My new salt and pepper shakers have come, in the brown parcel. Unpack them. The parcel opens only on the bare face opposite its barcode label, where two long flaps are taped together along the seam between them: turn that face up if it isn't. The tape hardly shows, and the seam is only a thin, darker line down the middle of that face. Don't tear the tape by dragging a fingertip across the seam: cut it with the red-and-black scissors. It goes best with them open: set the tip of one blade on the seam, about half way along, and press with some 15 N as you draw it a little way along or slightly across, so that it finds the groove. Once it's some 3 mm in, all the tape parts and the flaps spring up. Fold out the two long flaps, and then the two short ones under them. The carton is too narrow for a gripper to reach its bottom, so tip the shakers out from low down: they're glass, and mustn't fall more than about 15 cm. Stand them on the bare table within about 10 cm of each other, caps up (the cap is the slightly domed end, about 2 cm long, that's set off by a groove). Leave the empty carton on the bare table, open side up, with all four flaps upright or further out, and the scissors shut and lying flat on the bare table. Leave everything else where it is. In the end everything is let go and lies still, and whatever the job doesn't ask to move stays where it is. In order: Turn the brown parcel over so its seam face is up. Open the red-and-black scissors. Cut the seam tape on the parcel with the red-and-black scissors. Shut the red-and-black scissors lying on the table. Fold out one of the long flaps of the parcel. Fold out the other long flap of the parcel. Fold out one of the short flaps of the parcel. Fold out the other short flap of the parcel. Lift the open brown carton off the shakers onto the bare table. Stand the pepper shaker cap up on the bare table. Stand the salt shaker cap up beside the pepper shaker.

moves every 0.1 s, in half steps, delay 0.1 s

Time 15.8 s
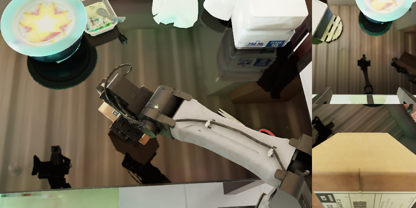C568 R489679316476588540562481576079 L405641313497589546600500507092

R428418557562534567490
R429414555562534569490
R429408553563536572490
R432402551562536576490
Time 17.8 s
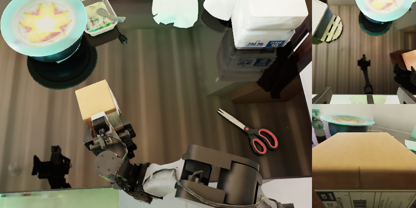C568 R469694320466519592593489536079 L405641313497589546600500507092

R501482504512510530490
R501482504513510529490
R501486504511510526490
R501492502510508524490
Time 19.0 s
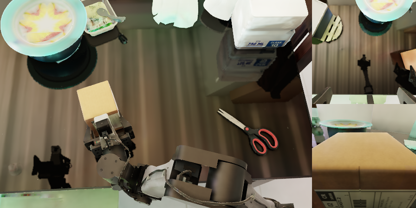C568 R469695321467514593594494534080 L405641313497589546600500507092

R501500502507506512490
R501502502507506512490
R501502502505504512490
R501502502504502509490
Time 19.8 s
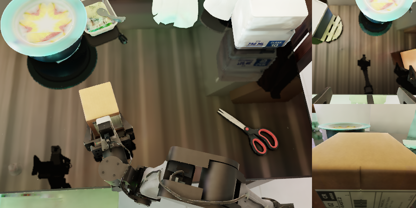C568 R469697320469511594595498532090 L405641313497589546600500507092

hold
hold
hold
R506492493501502504500
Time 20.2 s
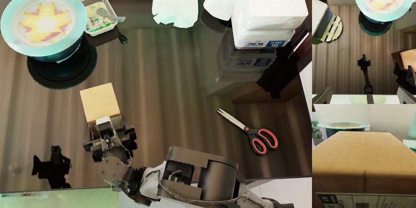C568 R469697320469511594595497532091 L405641313497589546600500507092

R512492487501506504500
R525492470499508502500
R533490449498510499500
R544494433492508498500 L508506502497490497500
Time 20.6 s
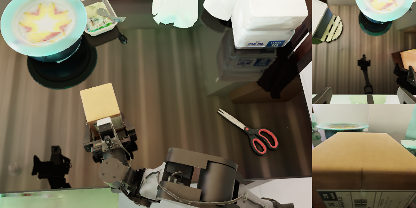C568 R471698318471510595595496530091 L405641313497589546600500507092

R551488429488508499500 L516514502492480492500
R572486443481514503500 L537526508485472485500
R590492459474520503500 L553538513481466480500
R582502475477518500500 L541536509482470484500
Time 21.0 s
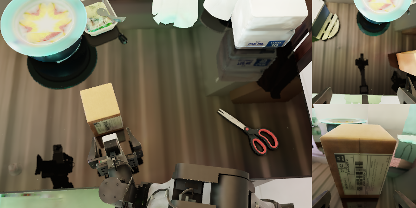C568 R477696308473517595596500528091 L411642315500590543599494513092

R583504486479518500500 L545536509479474486500
R586502489479518500500 L552540508477480487500
R594496489479520500500 L567544513473486486500
R591480492479522507500 L569546513473488486500
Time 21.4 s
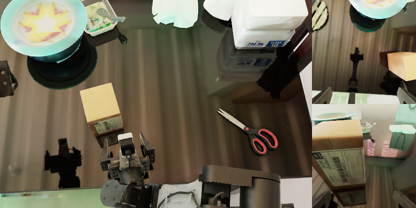C568 R486695306479526594598506521091 L421648319505594535597488519092

R593478495479522509500 L569540513475486487500
R593484495479520507500 L567532513477486487500
R593488495478520504500 L571532514477488487500
R594494497476520504500 L573534514475488487500
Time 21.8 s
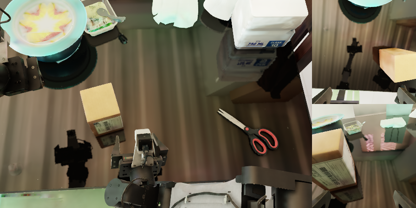C568 R494689305484532593598517511091 L432654323508596525596486523092

R590496496476518504500 L572534510475488485500
R590494496474518505500 L576536511474486482500
R590494496474518505500 L578536512474486482500
R587496495474518505500 L576532511476488483500
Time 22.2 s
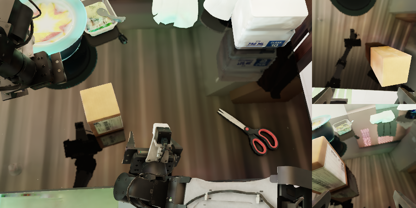C568 R503686306489541591597524501091 L443661327513598516594483528092

R583500492476516504500 L571530507475488485500
R577502491477514500500 L561524505479488486500
R571502491480514498500 L553518504481488486500
R567504492482512497500 L544518500482490489500
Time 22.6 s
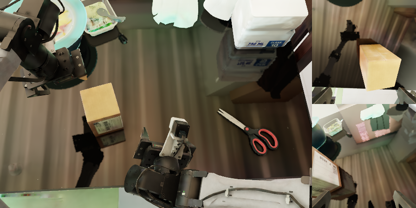C568 R510685307492548587595530492091 L452665330518598509592480533092

R558504492484510498500 L540514499484492491500
R550500491488508499500 L534512497486494492500
R548498491490508497500 L530510496486494492500
R546498492490506497500 L526512495485496494500
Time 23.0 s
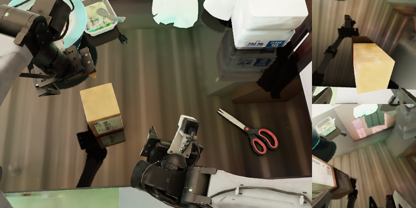C568 R514685307494552585594531487091 L457667331521598506591479536092

R545498494490508497500 L524512494487496494500
R545498494492508498500 L527512493487498494500
R543498494492506498500 L523512492487498494500
R540498492493504496500 L519508493488498497500
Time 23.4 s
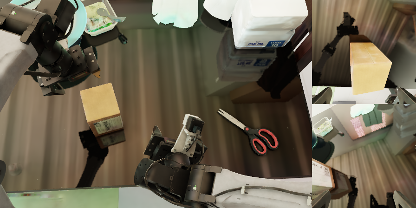C568 R516684307495554584594532485091 L459668332522597504590478538092

R537500494495504496500 L515506492488498497500
R533502493495504495500 L513504491490498497500
R533504493496504493500 L511504489490498497500
R533504493496504493500 L510506488488498497500
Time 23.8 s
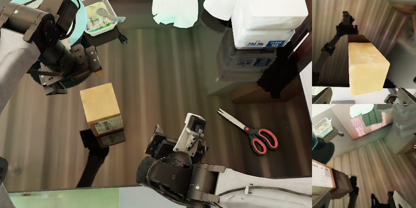C568 R516684307495555584593533484091 L460668332523597504590477538092

R533504493496504493500 L508506488490500497500
R529504494495502495500 L503504488492500500500
R524506494497502495500 L501502490494500500500
R516508494498500493500 L500500492
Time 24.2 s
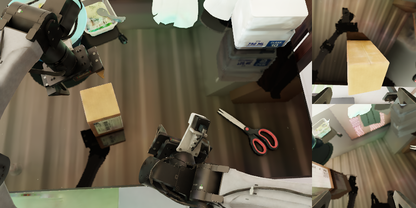C568 R519683306496556583593532483091 L461669331524597501589478539092

R509508496
R502504499
hold
hold
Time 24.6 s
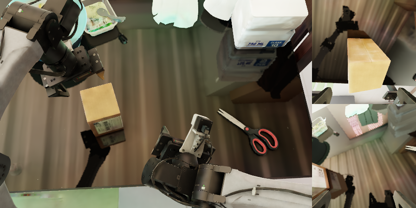C568 R521684306498556583594530482091 L461669331524597499589478539092

hold
L503504503
L510508503502504501500
L517518499500506500500
L523524494499510498500
L519536493487510494500
L514544496482510491500
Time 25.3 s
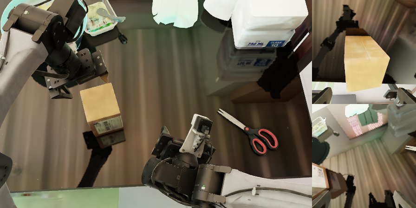C568 R521684306498556583594530482091 L464670329524597496590479537092

L508538500484508491500
L507528498486508492500
L505518497490506493500
L502514499491506493500
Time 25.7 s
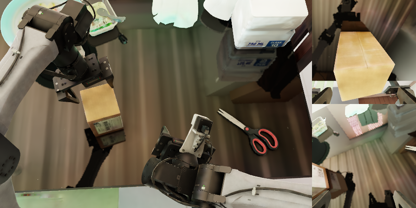C568 R521684306498556583594530482091 L466677329527595487591480537092

L502516501493504494500
L499510502495504495500
L501506502497504497500
L507506506
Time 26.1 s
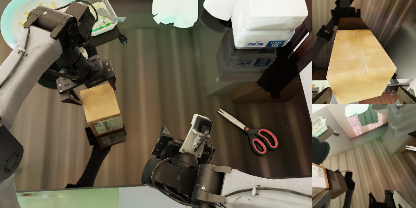C568 R521684306498556583594530482091 L468679328528595484591479537092

L505504505
hold
hold
hold
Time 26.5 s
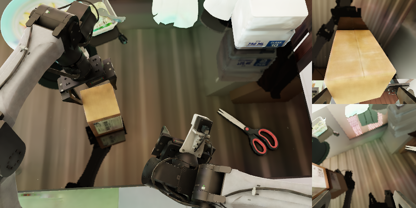C568 R521684306498556583594530482091 L468679329528594483591480537092

hold
L499502504503504503500
L497506503506504510500
L497508503507504519500
L497512503511504528500
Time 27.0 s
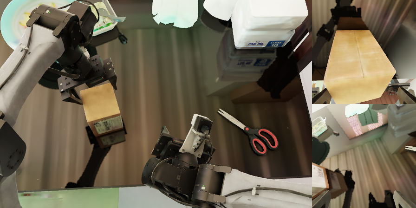C568 R521684306498556583594529482091 L468679329527595483591481536092

L497514503513504535500
L497516503515502535500
L499518504514500533500
L501522502511500528500
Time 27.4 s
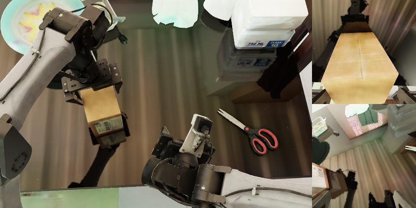C568 R521684306498556583594529482091 L469681328513598487595492530092

L500534500501498519500
L501542498493498510500
L501540498492496506500
L501540498491496502500
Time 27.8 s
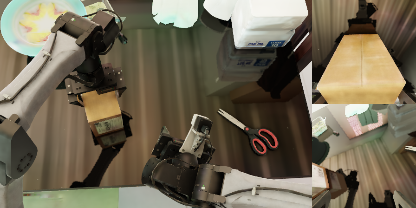C568 R521684306498556583594529482091 L469685327506599484596499529092

L501536496492496500500
L502536494490496497500
L504538495490498497500
L505532497493498496500
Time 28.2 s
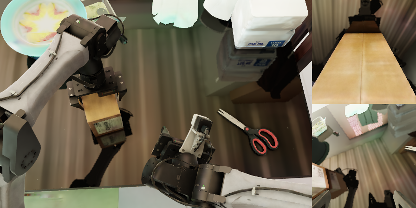C568 R521684306498556583594529482091 L469688326505598480596501530092

L502532499493498496500
L502530499493498496500
L500532500493498496500
L500528500
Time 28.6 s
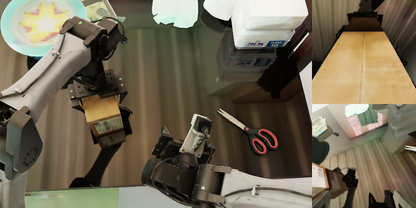C568 R521684306498556583594529482091 L469690325506597476595501530092

L500522500
L499518504
L499516504
L499516504
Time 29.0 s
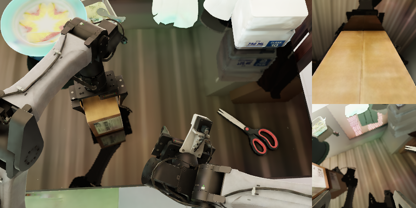C568 R521684306498556583594529482091 L469691325507596475595501530092

L499512504
L498508506
L499504504
L499502504
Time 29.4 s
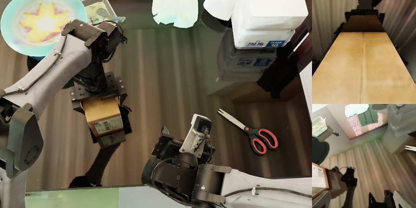C568 R521684306498556583594529482091 L469693325508596475595500531092

hold
hold
hold
L499500502500500500478
L499500502500500500478
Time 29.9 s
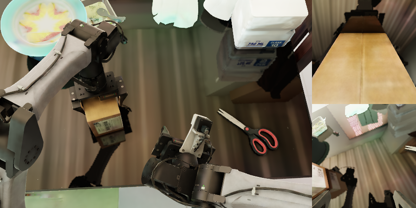C568 R521684306498556583594529482091 L469693325508596475595500531084

L502500501502500501487
L502500501502500501490
L502500501502500501490
L502500501502500501490
L502484501504502499490
L499468502507502496490
L504446516522506489490
L507422527535512485490
L511406534550520479490
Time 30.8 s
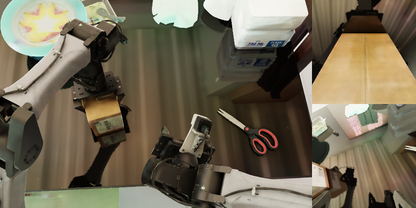C568 R521684306498556583594529482091 L469693326509597476596499530081

L512392539558524477490
L505392526560526479490
L501402519559528481490
L498416514557530483490
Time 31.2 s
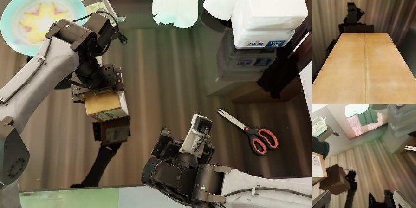C568 R521684306498556583594529482091 L471684330519598497597482517081

L499422518559532483490
L504422524564532481490
L505420528568532480490
L508418531571532478490
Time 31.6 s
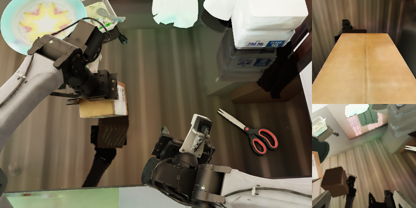C568 R521684306498556583594529482091 L469682327525596510597475498081

L511416534573532477490
L513416537574532475490
L514416539574532473490
L515414542575534471490
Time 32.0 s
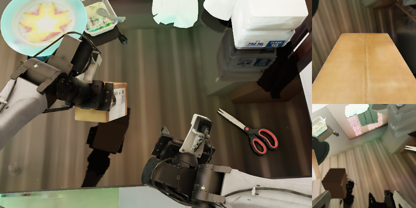C568 R521684306498556583594529482091 L468682326533591525594472478081

L520410541575534469490
L524408542578536468490
L526404541580536466490
L528402541583536465490
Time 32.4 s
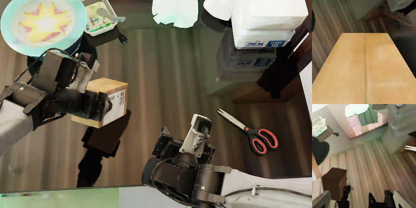C568 R521684306498556583594529482091 L466684325544583536587471460081

L528398541584536466490
L528394541587538464490
L528390541589538465490
L528388539591538465490
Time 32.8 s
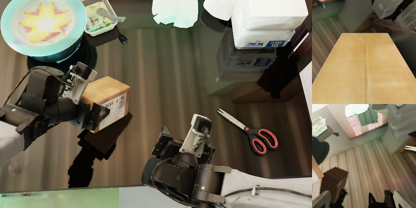C568 R521684306498556583594529482091 L466687325556570544578473444081

L529384537593540466490
L528382535595540466490
L526380534597540467490
L520392531595538471490
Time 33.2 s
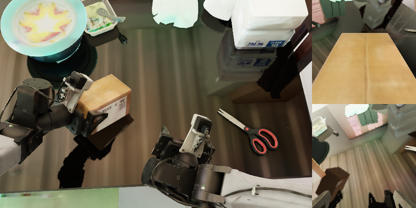C568 R521684306498556583594529482091 L465689326568553550567480429081

L518410526592538474490
L511442520577532478490
L508462517566526481490
L508458515559522483490
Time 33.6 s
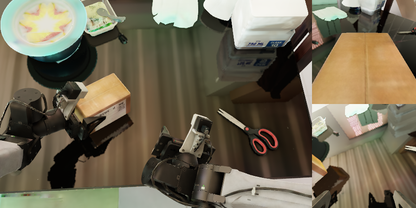C568 R521684306498556583594529482091 L464695326577540550558488420081

L507456519552518486490
L509452521547516486490
L507462519540512490490
L506460514534510491490
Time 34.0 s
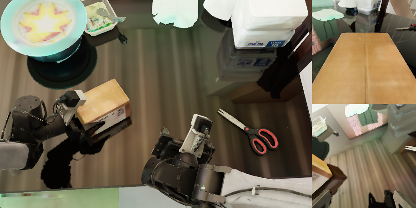C568 R521684306498556583594529482091 L464700327580534549554492416081

L505468512527508493490
L506476510523506494490
L504482509520506495490
L504482507516504494490
